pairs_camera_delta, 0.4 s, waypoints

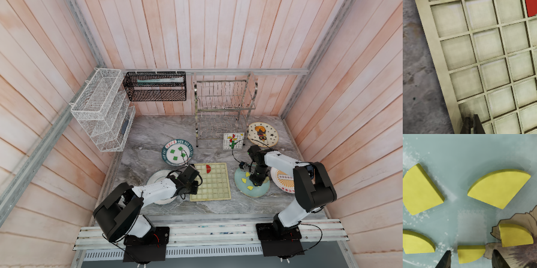R 308 266 903, 10 69 72, 64 -59 49, 37. L -47 288 886, 25 32 91, 96 4 -28, 3. Camera 892, 1 -62 -78

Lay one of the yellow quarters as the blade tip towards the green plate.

R: position x=-1 y=+2 z=+6 rotation rx=-0.1 ry=+0.2 rz=+0.0 grip=-1 | L: position x=-16 y=+25 z=+3 rotation rx=-4.4 ry=-3.1 rz=+2.4 grip=-1
